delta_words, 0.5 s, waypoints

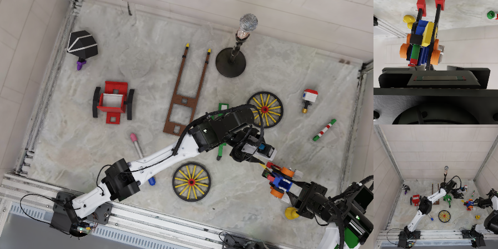R 327 971 -68, -41 83 38, 43 -20 88, 32. L 234 939 27, 79 42 -45, 49 1 87, 34. Camera 1139, 0 99 13, 100 0 0

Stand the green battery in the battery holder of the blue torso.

R left 8 down 6 near 36 tipaway 25 ccw 28 tipright 9 close 13 L down 2 tipaway 0 open 1
